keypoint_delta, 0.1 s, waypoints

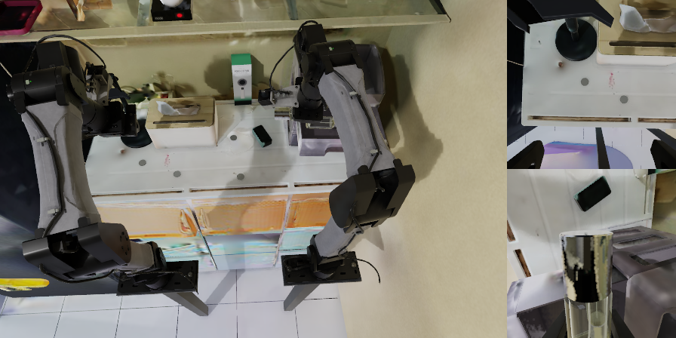R 126 560 510, -1 94 35, 7 -35 93, 33. L -317 529 433, -1 89 45, 100 -3 8, 92. Camera 779, 0 85 52, 100 0 0

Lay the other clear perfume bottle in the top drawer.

R520476483490494522483492508 L500500500
